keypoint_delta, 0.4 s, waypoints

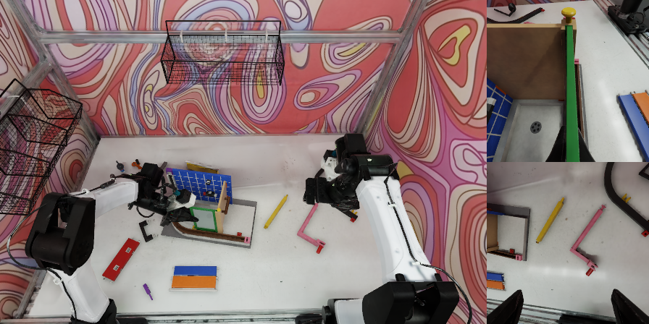R 214 650 399, -18 94 29, 98 19 -1, 85. L -154 773 411, 85 52 -12, -14 0 -99, 4. Camera 872, 0 77 64, 100 0 0

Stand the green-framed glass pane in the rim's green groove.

R499500500498500500507500501 L504499502501500503500500494
